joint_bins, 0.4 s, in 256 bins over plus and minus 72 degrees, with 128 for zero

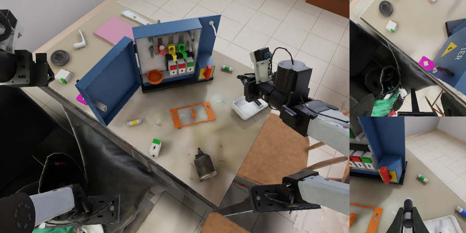R joints 15 66 34 4 -3 -3, 351 -211 159, 83 27 -48, 32 -95 2, 14. L joints 13 76 98 -85 5 11, 266 359 304, 46 2 -89, 2 -100 -1, 92. Camera -60 53 693, 46 -5 -88, -6 -100 2

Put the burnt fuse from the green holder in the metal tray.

100 133 125 123 100 105 0 128 128 128 128 128 128 255
